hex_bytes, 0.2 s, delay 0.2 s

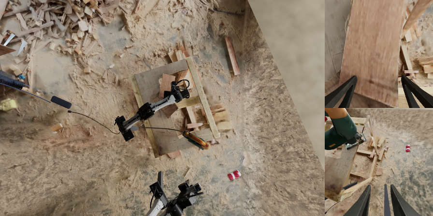R 194 1261 -387, 46 80 38, 53 10 -84, 40. L 66 1409 289, -23 89 39, 97 24 2, 91. Camera 2164, 0 99 12, 100 0 0

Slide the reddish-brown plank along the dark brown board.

80080080080080080091D7D679F8157EB7C17FD088
